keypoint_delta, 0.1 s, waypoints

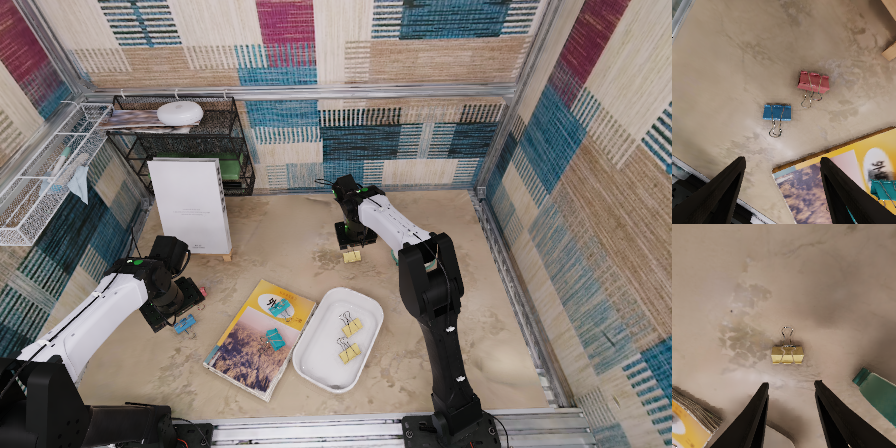R 33 796 581, -5 97 25, 97 -1 22, 46. L -390 769 367, -17 97 18, 75 0 67, 74. Camera 884, -2 77 63, 100 2 0

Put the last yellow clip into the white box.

R498501512502497507494499504 L499501500504500502497500496
